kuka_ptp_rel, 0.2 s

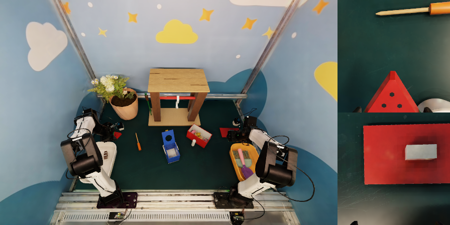R joints -17 94 56 -28 -9 -13, 354 -395 72, 41 1 -91, -3 -100 -3, 70. L joints 26 103 77 -60 26 97, 341 381 110, 24 -36 -90, -95 -30 -13, 55. Camera -105 57 884, 64 -2 -77, 0 -100 2

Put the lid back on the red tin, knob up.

R: PTP_REL {A1 -1.56, A2 3.82, A3 1.17, A4 5.10, A5 -0.89, A6 -1.45}
R: GRIP(69.6)
L: PTP_REL {A1 0.21, A2 -5.57, A3 -6.96, A4 4.62, A5 3.89, A6 -1.72}
L: GRIP(37.3)
